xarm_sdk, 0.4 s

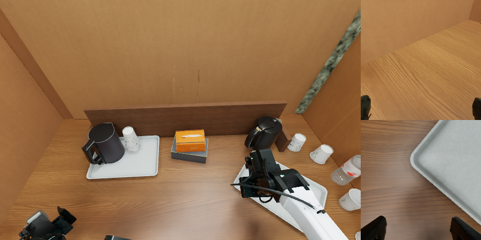R 220 -227 152, 32 0 -95, 1 -100 1, 54. L 131 511 144, 64 72 -27, 75 -67 1, 87. Camera -43 31 820, 69 0 -73, -2 -100 -2
right.set_servo_cartesian([220.2, -227.5, 152.2, 179.7, -18.7, 0.5])
right.set_gripper_position(526)
left.set_servo_cartesian([131.1, 510.8, 144.2, 177.7, -74.1, 50.4])
left.set_gripper_position(843)

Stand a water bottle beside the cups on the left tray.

right.set_servo_cartesian([220.4, -227.5, 152.3, 179.7, -18.7, 0.5])
right.set_gripper_position(521)
left.set_servo_cartesian([90.5, 547.2, 159.1, 180.7, -76.2, 43.9])
left.set_gripper_position(850)
